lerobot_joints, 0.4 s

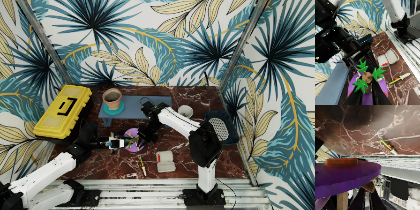R joints 39 109 89 -68 -44 66, 208 15 146, -44 55 -71, -51 -80 -30, 9. L joints -27 59 29 7 50 50, 207 57 201, 18 -95 -26, -87 -3 -49, 15. Camera -115 -56 882, 62 -2 -78, -1 -100 2
{"right_j1.pos": 38.9, "right_j2.pos": 109.2, "right_j3.pos": 89.2, "right_j4.pos": -68.3, "right_j5.pos": -44.0, "right_j6.pos": 66.0, "right_grip.pos": 10, "left_j1.pos": -26.6, "left_j2.pos": 58.9, "left_j3.pos": 28.7, "left_j4.pos": 6.7, "left_j5.pos": 50.0, "left_j6.pos": 49.9, "left_grip.pos": 17}

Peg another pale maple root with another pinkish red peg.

{"right_j1.pos": 38.3, "right_j2.pos": 110.1, "right_j3.pos": 88.7, "right_j4.pos": -67.0, "right_j5.pos": -44.1, "right_j6.pos": 65.6, "right_grip.pos": 0, "left_j1.pos": -26.6, "left_j2.pos": 58.9, "left_j3.pos": 28.8, "left_j4.pos": 6.6, "left_j5.pos": 50.0, "left_j6.pos": 49.9, "left_grip.pos": 0}
